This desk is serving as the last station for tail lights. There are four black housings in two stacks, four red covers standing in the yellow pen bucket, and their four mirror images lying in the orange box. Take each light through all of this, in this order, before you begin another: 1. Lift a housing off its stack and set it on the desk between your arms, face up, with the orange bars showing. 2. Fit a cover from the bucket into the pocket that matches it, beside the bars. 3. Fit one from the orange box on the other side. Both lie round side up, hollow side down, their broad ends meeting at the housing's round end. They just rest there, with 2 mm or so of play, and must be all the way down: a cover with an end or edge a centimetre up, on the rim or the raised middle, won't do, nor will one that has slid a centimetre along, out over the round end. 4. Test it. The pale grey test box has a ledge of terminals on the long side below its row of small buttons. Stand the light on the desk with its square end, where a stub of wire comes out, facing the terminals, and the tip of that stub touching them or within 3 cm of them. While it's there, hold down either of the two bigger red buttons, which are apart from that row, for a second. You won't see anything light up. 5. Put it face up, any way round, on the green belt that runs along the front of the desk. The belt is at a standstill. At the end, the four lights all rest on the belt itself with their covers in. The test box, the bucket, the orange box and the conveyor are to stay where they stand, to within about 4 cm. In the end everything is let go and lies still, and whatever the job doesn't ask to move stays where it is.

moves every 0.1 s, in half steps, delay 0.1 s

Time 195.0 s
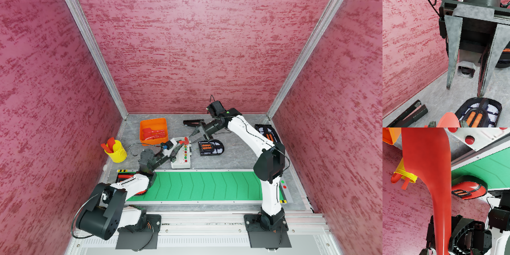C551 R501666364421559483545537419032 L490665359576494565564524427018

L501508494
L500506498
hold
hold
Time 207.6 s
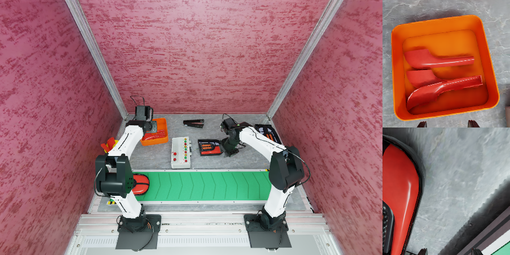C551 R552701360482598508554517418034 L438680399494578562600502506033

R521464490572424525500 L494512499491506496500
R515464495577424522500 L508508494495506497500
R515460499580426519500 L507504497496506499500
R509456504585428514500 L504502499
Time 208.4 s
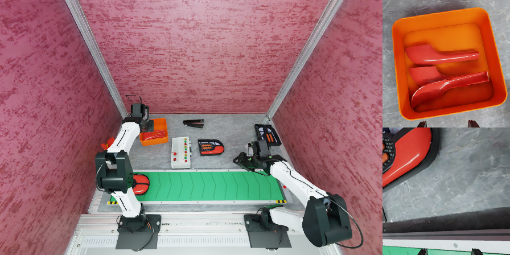C551 R565699350458579544584552486034 L437681398498581558600501503033

R498436510594440491500
R494432507595442487500
R492426506596444483500
R491424504595446479500
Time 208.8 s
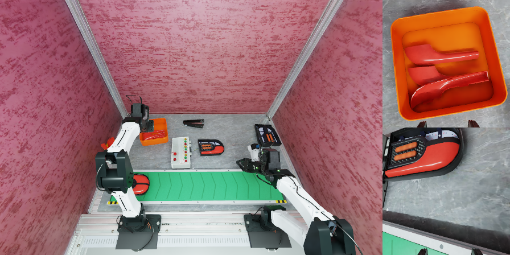C551 R568696349452565559586547519034 L437681398498581558600501503033

R489424502594450477500
R486426499586454475500
R486430497580458475500
R484434496571464479500
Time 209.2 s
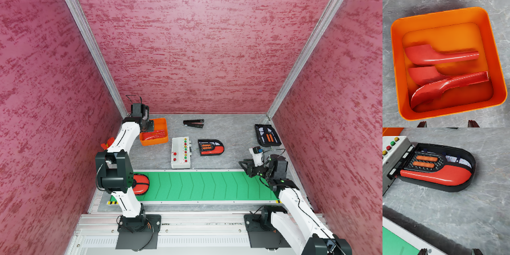C551 R570691348447549569584523548034 L437681398498581558600501503033

R487442495562470482500
R484452496546476488500
R484456498534480494500
R484462500525484500500
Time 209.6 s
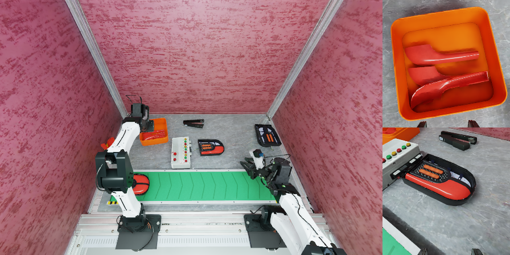C551 R569687347443538573580503560034 L437681398498581558600501503033

R486468499520488501500
R486470499518490502500
R488472499516490502500
R488474499514492503500
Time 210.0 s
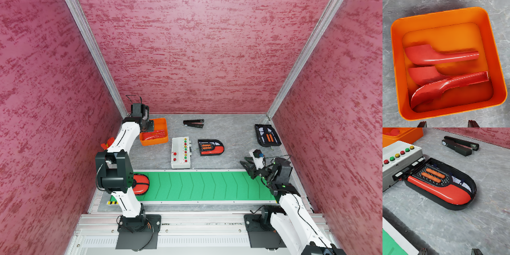C551 R569685347441535573578500563034 L437681398498581558600501503033

R492480500510494502500
R496488499506498501500
hold
hold
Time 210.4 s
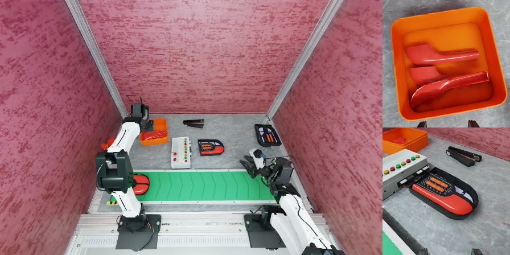C551 R568682347439531573576497565034 L437681398498581558600501503033

R500504500
R500506500
R502504500
R504504501
hold
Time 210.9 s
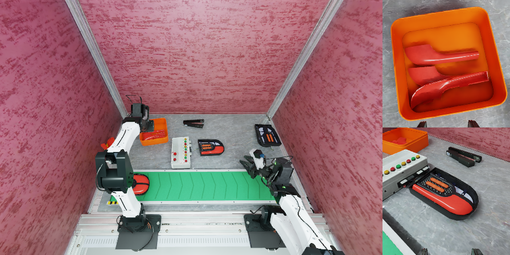C551 R568682347439531573576497565034 L437681398498581558600501503033

hold
L505506505497508505500
L512512511493518513500
L517522516489532522500
L519530515483542529500
L527540515480556534500
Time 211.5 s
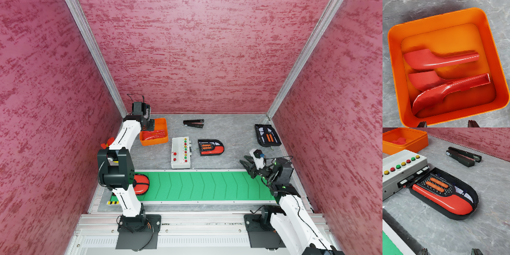C551 R568682347439531573576498564034 L438683401498582557600506495033

L529544515476564540500
L530550513474570541500
L531554509472576543500
L530556503472578543500
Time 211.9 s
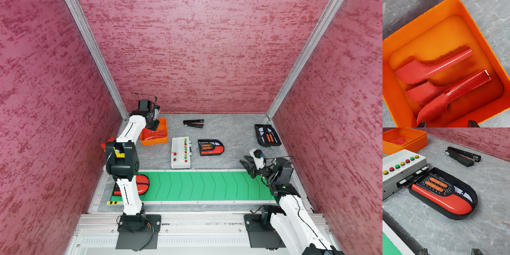C551 R568682347440531573577497564034 L443688407500587549591520465033

L531558499470580542500
L530558493470580540500
L531558491471580536500
L526556486472574532500
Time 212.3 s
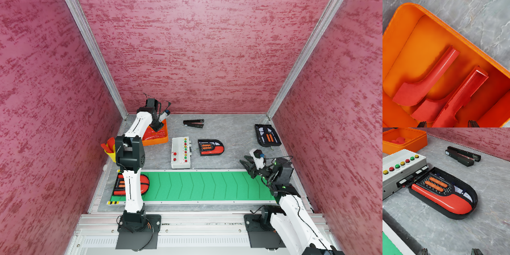C551 R568683347440532573577498564034 L449697410499593538563530428033

L522552485473568529500
L517544481476558523500
L515540479477550519500
L511528478482534514500
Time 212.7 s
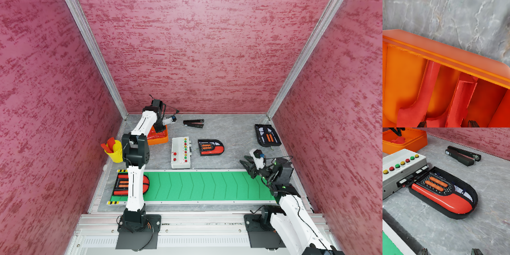C551 R568683347440532573577498564034 L452703411498595530538529412033

L506518481488520509500
L503512480490512506500
L502510484491508502500
L502510484491504502500
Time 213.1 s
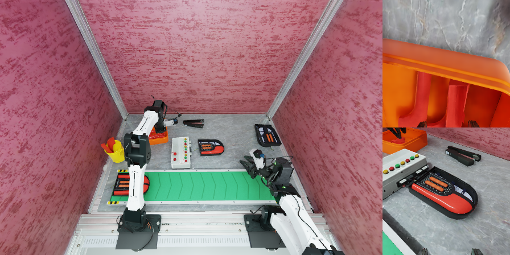C551 R568683347440532573577498564034 L453705410497596527528527408033

L502510484491504502500
L503510488494502501500
L502508492
L503506497
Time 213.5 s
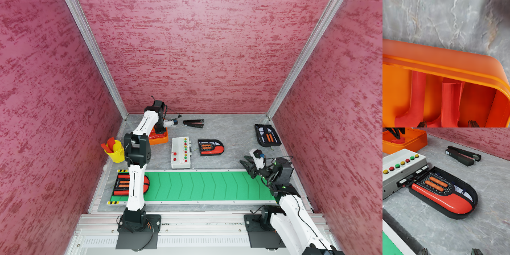C551 R568683347440532573577498564034 L453705409497597525527525407033

L503506497
L502504499
hold
hold
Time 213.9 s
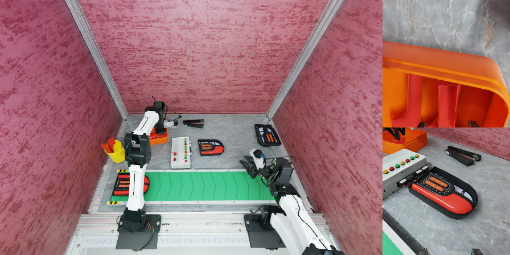C551 R568683347440532573577498564034 L453706408497597524526524407033

hold
L499518506502502499500
L498536510507502497500
L499552514505502497500
L498554516
L500538527509502498500
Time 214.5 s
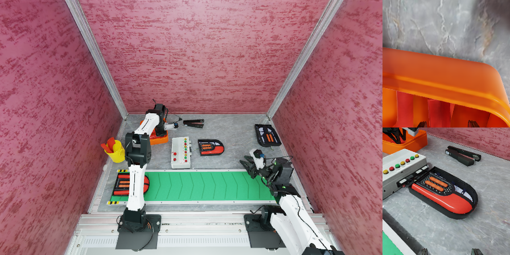C551 R568683347440532573577498564034 L453712408497597523525524406033

L499538522507502497500
L499530512503500497494
L498520508501500496494
L499510504
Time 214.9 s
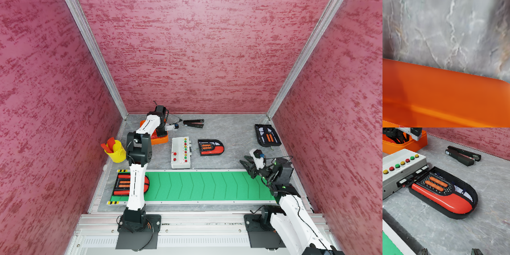C551 R568683347440532573577498564034 L453716411497597526525526407028

L500506502
L500506502
L500506502
L498506500
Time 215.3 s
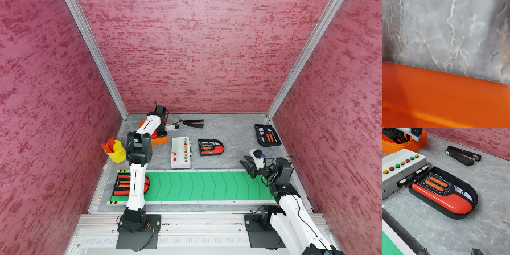C551 R568683347440532573577498564034 L454716411498596526525526407028

L497506497
L495506497500500500473
L496502499500500500473
L498498500500500500483
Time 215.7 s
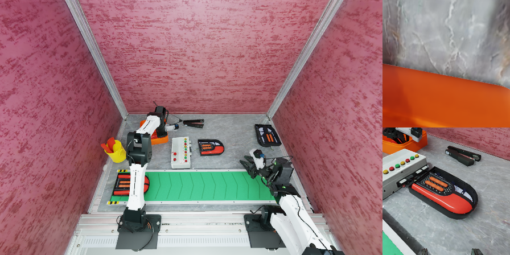C551 R568683347440532573577498564034 L454717411499596526525526407018

L498498500500500500483
L498498501500500500483
L498482500
L498468500
L498446500
L498422501
L501402502
L502394499
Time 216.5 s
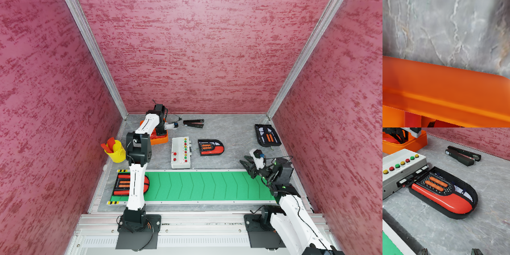C551 R568683347440532573577498564034 L453712412499597526525526407019

L502404492
L501422486
L501462480491500502490
L501492478489500504490
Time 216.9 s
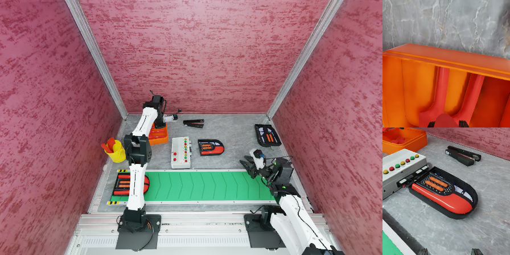C551 R568683347440532573577498564034 L453696414499595531525530408018

L503506480489500504490
L503504488493500503490
L503496495
L502490499
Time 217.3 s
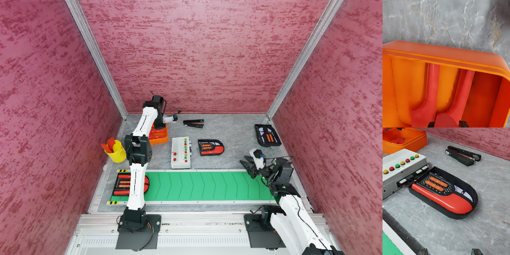C551 R568683347440532573577498564034 L453698411499597525525525406018

L504488501
L502492500
hold
hold
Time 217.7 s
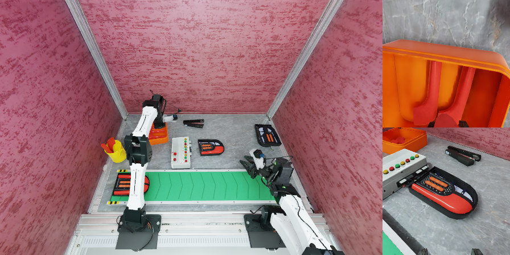C551 R568683347440532573577498564034 L453696411499596526525526407018

hold
hold
hold
hold
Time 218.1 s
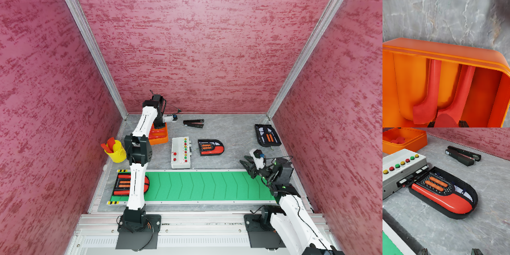C551 R568683347440532573577498564034 L453696411498597526525526407018

hold
R485480505488494507500 L511478496508502494490
R469462509478488515500 L525456491515504487490
R447428516463482526500 L542418477530508478490
R427414516449478535500 L560364473547510468490
R414410509433476540500 L578326467565514458490
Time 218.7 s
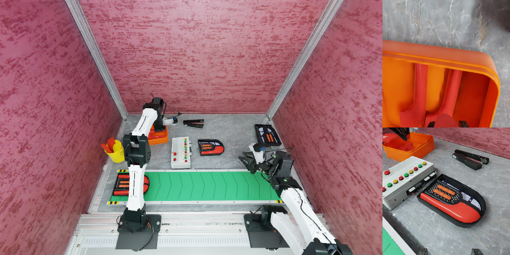C551 R563675350434534567573509568034 L454698406501597525525524406018

R411414502423476540500 L588318467575518452490
R409420493413478537500 L591342455573522449490
R406426488410478534500 L594362450574526447490
R404436480405480529500 L598380443574532447490
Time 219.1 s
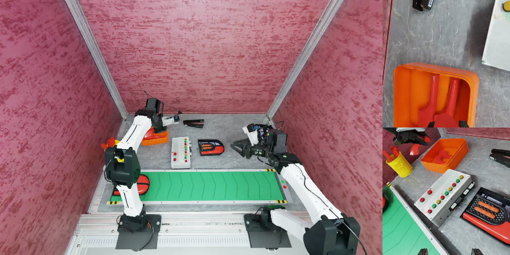C551 R547656355419539543558547567034 L465676394524581553524547415018

R404440473402480524500 L600380433576536446490
R403444467399480518500 L599374427580540447490
R406446464398482515500 L599368420585544446490
R406454455397482509500 L594368413584548448490
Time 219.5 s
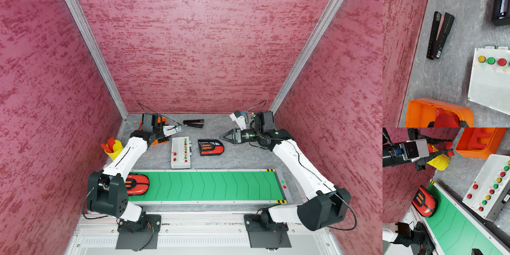C551 R533646355412542519546574550034 L476669381546560565524563426018

R409460448396484505500 L592372406584550450490
R417466444402484500500 L586372397583552452490
R425470443407486495500 L580374385583554454490
R441480445417488493500 L570372375584556456490
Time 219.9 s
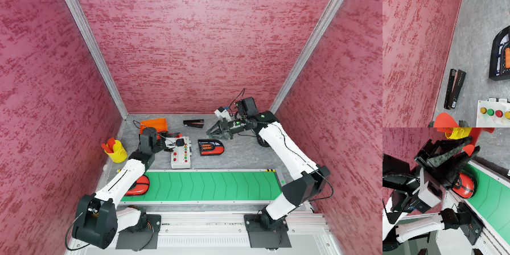C551 R517638351410542493541590518034 L488661366570527566524579443018

R452486450428490491500 L564372367584556458490
R474496461446494494500 L552378364581554461490
R490498473464496496500 L543384360578552465490
R498502481478498497500 L529398375569544469490
